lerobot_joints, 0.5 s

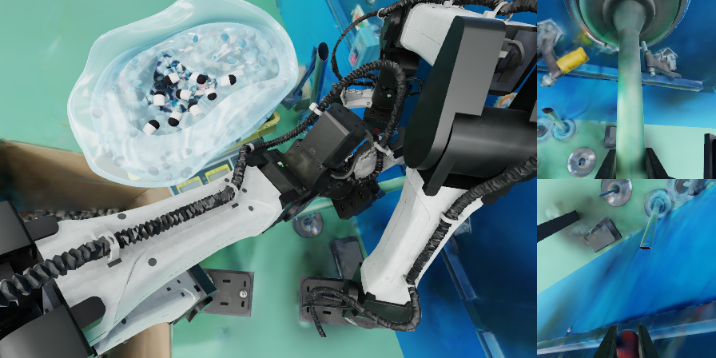R joints -6 126 93 -68 7 -77, 361 -205 531, -20 -9 -97, 93 -31 -17, 16. L joints -45 81 39 -2 29 6, 195 -162 623, 10 -79 -61, -91 -31 26, 21. Camera 52 -2 1071, 32 6 -95, 7 -100 -4
{"right_j1.pos": -5.6, "right_j2.pos": 125.8, "right_j3.pos": 92.8, "right_j4.pos": -68.5, "right_j5.pos": 6.6, "right_j6.pos": -77.0, "right_grip.pos": 17, "left_j1.pos": -45.4, "left_j2.pos": 80.6, "left_j3.pos": 38.7, "left_j4.pos": -1.7, "left_j5.pos": 29.0, "left_j6.pos": 5.8, "left_grip.pos": 22}

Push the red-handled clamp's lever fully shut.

{"right_j1.pos": -4.2, "right_j2.pos": 128.9, "right_j3.pos": 96.7, "right_j4.pos": -67.5, "right_j5.pos": 16.0, "right_j6.pos": -48.2, "right_grip.pos": 0, "left_j1.pos": -45.4, "left_j2.pos": 80.6, "left_j3.pos": 38.7, "left_j4.pos": -1.7, "left_j5.pos": 29.0, "left_j6.pos": 5.8, "left_grip.pos": 0}
